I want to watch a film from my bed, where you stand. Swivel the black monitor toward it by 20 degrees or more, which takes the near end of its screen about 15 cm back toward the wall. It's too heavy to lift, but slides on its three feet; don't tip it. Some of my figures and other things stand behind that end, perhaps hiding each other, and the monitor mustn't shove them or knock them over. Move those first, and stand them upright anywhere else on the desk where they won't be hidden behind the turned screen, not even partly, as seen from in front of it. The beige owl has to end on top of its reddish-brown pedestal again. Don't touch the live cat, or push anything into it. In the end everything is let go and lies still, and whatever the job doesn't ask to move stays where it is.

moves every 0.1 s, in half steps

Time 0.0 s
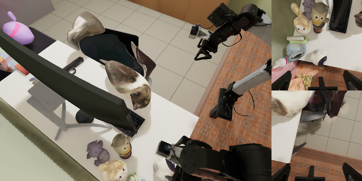C558 R576642395460591514535501594095 L529638267456588519536498593095

L464486512508502526500
L428470524516506550500
L410466532526508576500
L404454536532508594500
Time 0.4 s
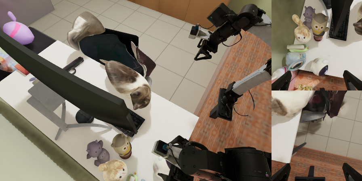C558 R576642395460591514535501594095 L523642269443579524538499593095

L408468538536510606491
L404474540540510614491
L410510542538510606494
L416536542536510598500
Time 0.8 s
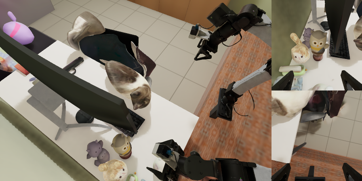C558 R576642395460591514535501594095 L514655274421550535541500591086

L424574542530508574500
L434604544526508552500
L442586540520508536500
L450550538514508526500
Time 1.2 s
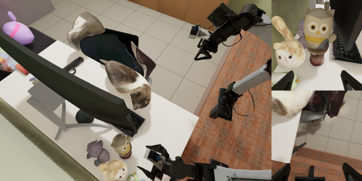C558 R576642395460591514535501594095 L507683277418543539542497591086

L460478526512506530500
L466430520512504534500
L480434514510504528500
L488452512508504520500
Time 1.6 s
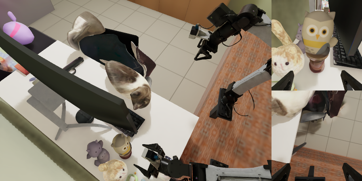C558 R576642395460591514535501594095 L504681279415535540542498591086

L492464512506504514500
L494470510506504512500
L496476510504504508500
L496484506502502506500
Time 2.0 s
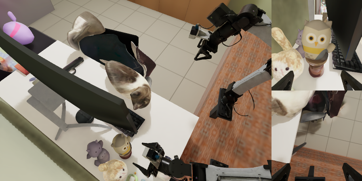C558 R576642395460591514535501594095 L503678280414529542543498590086

L498490504
L498492502
L498494500
L498496498
L498496498
L498496498
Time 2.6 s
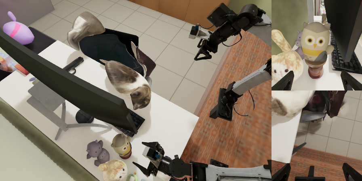C558 R576642395460591514535501594095 L503677280414528543544498590086

hold
hold
hold
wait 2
L486496502500500506500
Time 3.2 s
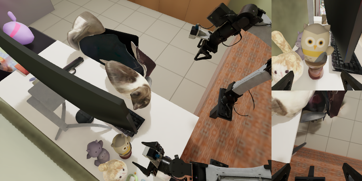C558 R576642395460591514535501594095 L502677280414528543544498590086

L472492506502498512500
L456516514502498508500
L446542520
L444554524500498500500
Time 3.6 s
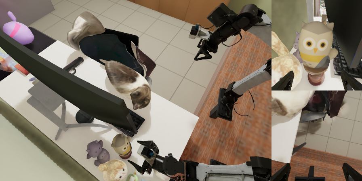C558 R576642395460591514535501594095 L497682283414528543545498589086

L446554524500498498500
L448532522
L452522520
L462518516
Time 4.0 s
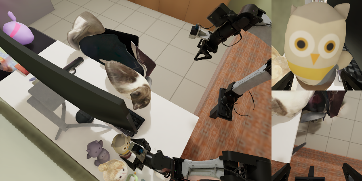C558 R576642395460591514535501594095 L489688287415529544545498589086

L470520512500498500500
L482516506
L490512502
L498516500
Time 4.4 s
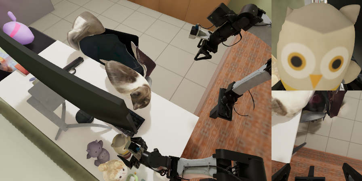C558 R576642395460591514535501594095 L486687288414527544545499589086

L500520500
L500520500500498498494
L500520500500498498494
L500516500500498498487
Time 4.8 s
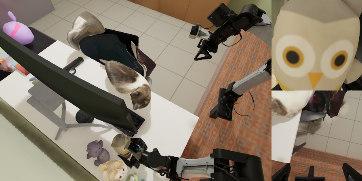C558 R576642395460591514535501594095 L485689288415528544545498589078

L502508498500498498487
L502502498500498500487
L502502500500500500487
L504502502500500500487
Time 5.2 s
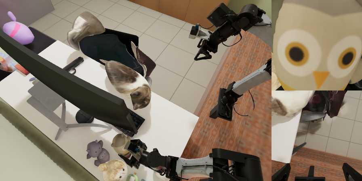C558 R576642395460591514535501594095 L485690288414528542544498590069

L504502502500502500494
L504502502500502500494
L506498502500502496494
L510490502498504492504
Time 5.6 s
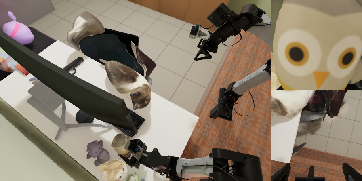C558 R576642395460591514535501594095 L485690288414528542544498590069

L520474494498502496500
L532456486
L534452480500502502500
L528446478502502508500
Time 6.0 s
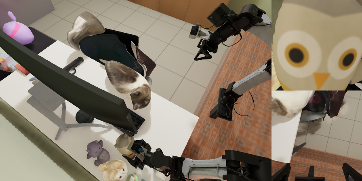C558 R576642395460591514535501594095 L491689287416534543544497590069

L514450486502502512500
L502454488502500512500
L494454492502500514500
L492450494502500516500
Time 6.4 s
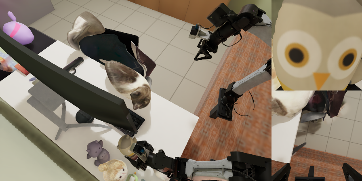C558 R576642395460591514535501594095 L493689286417535543544496590069

L490448494502500516500
L490448494502500516500
L490452494502502516500
L492464496502502512500
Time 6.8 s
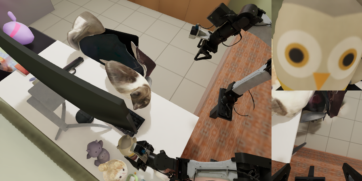C558 R576642395460591514535501594095 L492685285415532543544497590069

L492478500502502508500
L494482504500502508500
L494484504500500506500
L494484502
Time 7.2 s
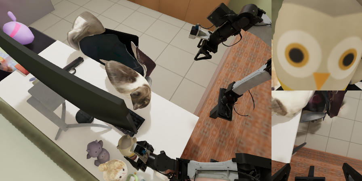C558 R576642395460591514535501594095 L492684285415531543545497589069

L494488502
L494490502
L496492502
hold
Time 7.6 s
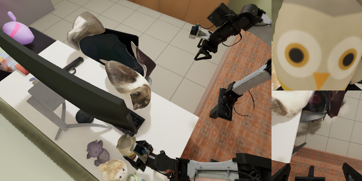C558 R576642395460591514535501594095 L491683285415529543545498589069

hold
hold
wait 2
L516498500500506498500
L534494502500512494500
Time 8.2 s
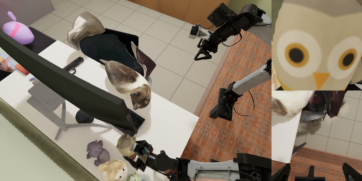C558 R576642395460591514535501594095 L492681285414528543545498589069

L560496494500514494500
L584510482500512490500
L602534496498512486500
L610546520496514482500
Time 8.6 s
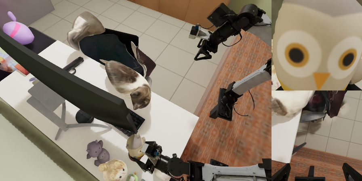C558 R576642395460591514535501594095 L502674283415523547548500588069

L604546560498518484500
L596542586498520486500
L584544598498518486500
L574544596498514486500
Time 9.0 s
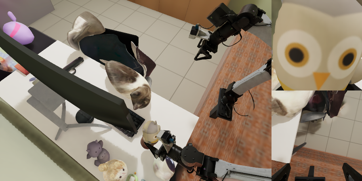C558 R576642395460591514535501594095 L515673297421521558560501580069

L568544594498510486500
L564544594496508486500
L560542596496508488500
L554540600496508488500
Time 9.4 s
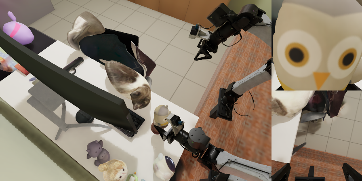C558 R576642395460591514535501594095 L530676318431525568571500571069

L546530600498506492500
L540514600502506496500
L536508594506506500500
L532512586506504500500
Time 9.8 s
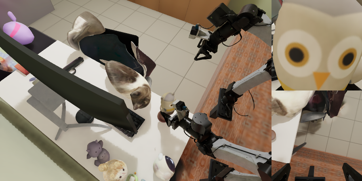C558 R576642395460591514535501594095 L539679335439527574577500564069

L528520576506504498500
L526524568506504498500
L518536550504502498500
L514550536502500498500
